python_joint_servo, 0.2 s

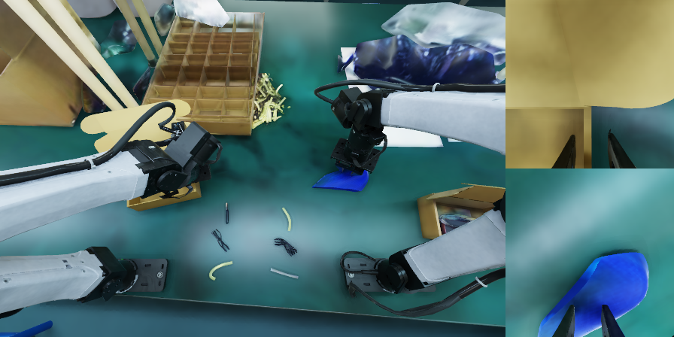R joints 15 103 61 -57 9 48, 260 -263 30, -11 -17 -98, -51 -84 21, 22. L joints -41 88 44 -30 -21 -50, 263 167 49, 44 11 -89, 23 -97 -1, 27. Camera 39 -2 570, 39 1 -92, 0 -100 -1
right.servo_j([0.270, 1.805, 1.060, -0.992, 0.149, 0.831])
right.gripper.move(0.022)
left.servo_j([-0.711, 1.536, 0.768, -0.521, -0.374, -0.879])
left.gripper.move(0.027)

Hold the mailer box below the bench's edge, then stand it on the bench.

right.servo_j([0.270, 1.805, 1.058, -0.990, 0.149, 0.831])
right.gripper.move(0.018)
left.gripper.move(0.023)
